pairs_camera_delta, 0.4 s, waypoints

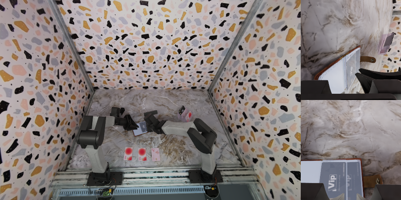R -5 218 953, -28 0 96, 94 -19 28, 23. L -101 209 923, 78 19 60, 54 -68 -49, 22. Camera 883, 3 -66 -75

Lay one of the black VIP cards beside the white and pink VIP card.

R: position x=+14 y=+8 z=+6 rotation rx=-0.4 ry=+3.6 rz=-2.2 grip=+1
